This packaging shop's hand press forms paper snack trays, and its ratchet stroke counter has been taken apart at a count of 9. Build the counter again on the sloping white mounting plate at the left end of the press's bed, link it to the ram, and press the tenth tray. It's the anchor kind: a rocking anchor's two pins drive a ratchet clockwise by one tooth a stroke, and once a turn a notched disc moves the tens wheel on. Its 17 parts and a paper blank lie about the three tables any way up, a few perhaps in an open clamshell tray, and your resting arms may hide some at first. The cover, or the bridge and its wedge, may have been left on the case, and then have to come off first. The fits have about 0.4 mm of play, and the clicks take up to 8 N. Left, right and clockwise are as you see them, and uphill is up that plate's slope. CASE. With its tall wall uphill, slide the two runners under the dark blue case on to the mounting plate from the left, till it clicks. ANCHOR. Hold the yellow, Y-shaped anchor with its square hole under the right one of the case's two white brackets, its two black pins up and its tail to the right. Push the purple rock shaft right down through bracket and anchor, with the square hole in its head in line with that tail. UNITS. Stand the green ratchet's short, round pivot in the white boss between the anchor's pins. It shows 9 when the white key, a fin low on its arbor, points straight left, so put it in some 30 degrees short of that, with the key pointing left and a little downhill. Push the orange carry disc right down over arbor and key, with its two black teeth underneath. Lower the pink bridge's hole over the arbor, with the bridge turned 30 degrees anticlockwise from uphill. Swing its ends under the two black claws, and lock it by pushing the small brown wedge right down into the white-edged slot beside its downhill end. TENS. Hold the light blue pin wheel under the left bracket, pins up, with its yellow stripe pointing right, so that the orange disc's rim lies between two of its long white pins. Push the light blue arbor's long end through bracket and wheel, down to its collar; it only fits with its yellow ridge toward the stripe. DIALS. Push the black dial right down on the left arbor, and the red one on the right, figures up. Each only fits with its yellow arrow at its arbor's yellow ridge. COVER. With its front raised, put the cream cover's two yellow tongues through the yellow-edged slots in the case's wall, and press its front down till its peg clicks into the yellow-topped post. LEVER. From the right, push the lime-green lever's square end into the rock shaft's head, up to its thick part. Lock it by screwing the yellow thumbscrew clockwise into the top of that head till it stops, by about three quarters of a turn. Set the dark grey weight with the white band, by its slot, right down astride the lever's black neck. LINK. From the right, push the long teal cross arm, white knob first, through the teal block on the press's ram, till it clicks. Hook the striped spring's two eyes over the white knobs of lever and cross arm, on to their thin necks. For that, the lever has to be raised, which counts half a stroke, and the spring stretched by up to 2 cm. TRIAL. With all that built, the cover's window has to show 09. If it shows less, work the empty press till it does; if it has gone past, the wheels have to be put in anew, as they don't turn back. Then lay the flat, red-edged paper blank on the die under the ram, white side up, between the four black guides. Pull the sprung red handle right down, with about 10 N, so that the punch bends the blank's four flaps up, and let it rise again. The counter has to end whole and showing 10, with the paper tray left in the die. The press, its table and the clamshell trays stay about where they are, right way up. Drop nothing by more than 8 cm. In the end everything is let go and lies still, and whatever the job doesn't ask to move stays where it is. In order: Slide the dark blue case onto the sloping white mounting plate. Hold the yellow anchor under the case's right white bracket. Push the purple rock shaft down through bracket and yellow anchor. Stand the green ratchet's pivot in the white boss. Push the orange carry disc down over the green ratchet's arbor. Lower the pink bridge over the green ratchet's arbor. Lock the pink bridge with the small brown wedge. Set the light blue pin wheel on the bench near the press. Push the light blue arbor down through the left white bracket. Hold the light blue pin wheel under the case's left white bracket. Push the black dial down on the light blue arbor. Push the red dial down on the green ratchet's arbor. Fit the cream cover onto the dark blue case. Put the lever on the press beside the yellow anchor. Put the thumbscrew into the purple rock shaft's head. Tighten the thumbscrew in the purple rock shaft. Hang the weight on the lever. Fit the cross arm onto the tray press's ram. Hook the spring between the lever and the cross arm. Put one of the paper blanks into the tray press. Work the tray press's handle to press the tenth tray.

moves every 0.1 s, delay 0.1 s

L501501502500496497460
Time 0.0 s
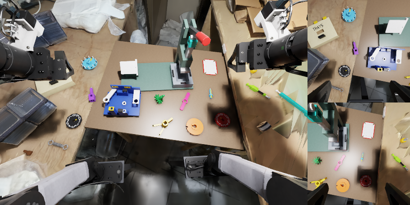C566 R569576315498587548600498507092 L432578306498589545600499506092

L502502505501492495460
L505508507500487491465
L507513508498484488485
L511519510497481486492
L513521512496479485500
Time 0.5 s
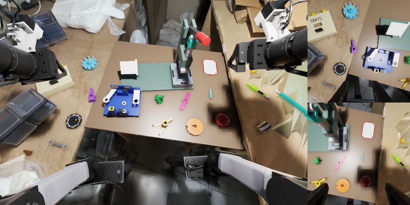C566 R569576315498587548600498507092 L433581306499590543598492519039

L515523511495478485500
L514524511495477485500
L515524509495476485500
L515524508494476486500
L516524507494476486500
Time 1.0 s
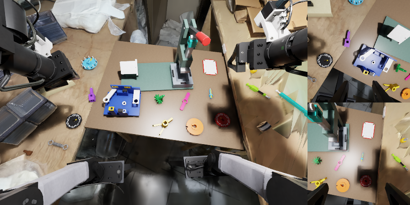C566 R569576315498587548600498507092 L438591308504594535587480545039

L517525506494476487500
L517526504493476487500
L517525503493476488500
L517525503492476488500
L518525501491476489500
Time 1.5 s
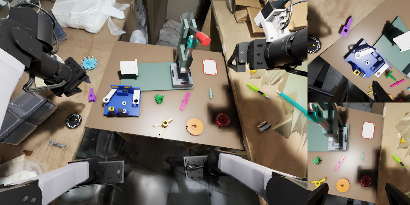C566 R569576315498588548600498507092 L443601308507596526567476570039

L518525499491476490500
L518526497491476491500
L517525496491477492500
L516524495491478492500
L515523495491479493500
